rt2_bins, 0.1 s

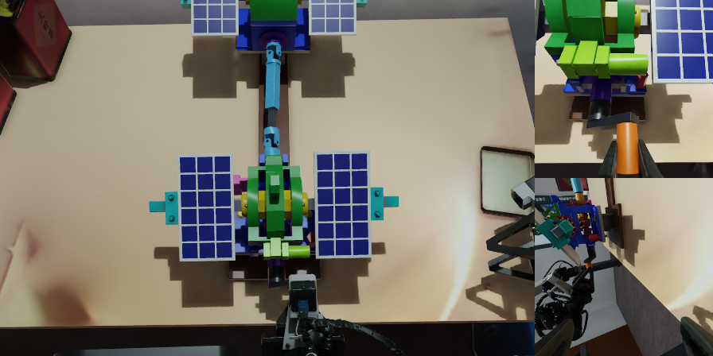R 225 -339 101, -1 93 -37, -7 -37 -93, 94. L 154 -47 117, 86 -1 -51, 1 -100 3, 17. Camera 12 -7 856, 41 0 -91, -1 -100 -1

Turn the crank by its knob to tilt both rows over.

0 128 128 128 128 128 128 0 128 131 129 128 128 128 255
